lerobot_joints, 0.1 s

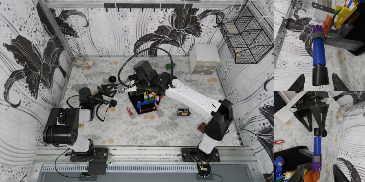R joints 50 102 96 -38 -3 -65, 311 80 250, 42 58 -70, 75 22 63, 50. L joints 0 89 22 56 48 82, 346 182 153, 66 -74 -15, -29 -6 -96, 45. Camera -125 39 903, 52 1 -86, 0 -100 -1
{"right_j1.pos": 49.9, "right_j2.pos": 102.1, "right_j3.pos": 95.6, "right_j4.pos": -38.2, "right_j5.pos": -3.3, "right_j6.pos": -64.6, "right_grip.pos": 54, "left_j1.pos": -0.5, "left_j2.pos": 89.2, "left_j3.pos": 21.6, "left_j4.pos": 55.8, "left_j5.pos": 47.9, "left_j6.pos": 82.2, "left_grip.pos": 49}

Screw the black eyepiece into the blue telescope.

{"right_j1.pos": 49.9, "right_j2.pos": 102.1, "right_j3.pos": 95.6, "right_j4.pos": -38.2, "right_j5.pos": -3.3, "right_j6.pos": -64.6, "right_grip.pos": 55, "left_j1.pos": 1.7, "left_j2.pos": 87.5, "left_j3.pos": 20.4, "left_j4.pos": 54.9, "left_j5.pos": 48.3, "left_j6.pos": 83.5, "left_grip.pos": 50}
